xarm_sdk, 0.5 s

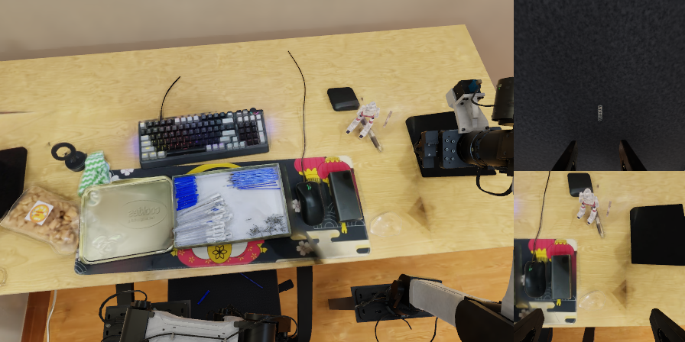R 277 -355 637, 47 -1 -88, 0 -100 1, 95. L -29 135 35, 1 1 -100, -77 64 0, 38. Camera 9 28 1214, 39 -2 -92, -7 -100 -1
right.set_servo_cartesian([276.5, -354.6, 637.1, 179.5, -28.0, 0.0])
right.set_gripper_position(850)
left.set_servo_cartesian([-29.5, 134.5, 34.7, -179.9, 1.0, -130.0])
left.set_gripper_position(339)

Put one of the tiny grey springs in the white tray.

left.set_servo_cartesian([-43.5, 121.3, 18.6, -179.9, 1.2, -129.8])
left.set_gripper_position(332)
